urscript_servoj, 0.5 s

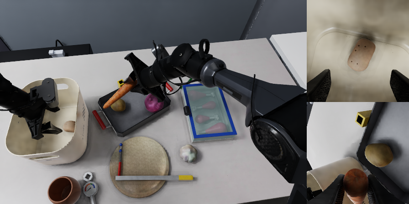R joints 27 117 -85 52 38 24, 440 -16 149, 35 63 -69, -49 -50 -71, 27. L joints -9 112 -79 -21 61 88, 382 229 89, 7 -33 -94, -98 -19 -1, 72. Camera 60 -30 639, 53 -7 -85, -14 -99 0
servoj([0.4786, 2.0421, -1.4879, 0.9148, 0.6578, 0.4241]) # right
rq_move(185) # right
servoj([-0.1610, 1.9608, -1.3851, -0.3656, 1.0660, 1.5339]) # left
rq_move(70) # left

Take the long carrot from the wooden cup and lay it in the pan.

servoj([0.3480, 2.3338, -1.8665, 0.8003, 0.9469, 0.8851]) # right
rq_move(200) # right
